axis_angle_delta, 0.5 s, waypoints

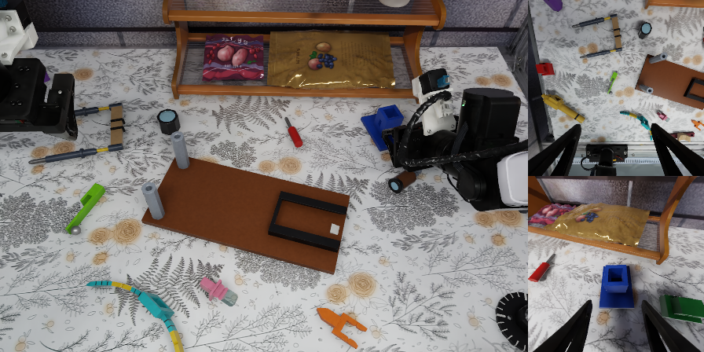R 454 -253 52, 82 24 -52, 27 -96 -3, 66. L 298 262 231, 25 0 -97, 1 -100 0, 95. Camera -30 4 590, 59 -2 -81, -2 -100 1

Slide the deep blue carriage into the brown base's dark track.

right position: 0.4 0.0 0.6; rotation: -0.37 -0.90 0.23 2.1; gripper: 6.5
left position: 0.0 0.0 0.0; rotation: 0.74 0.65 0.18 0.2
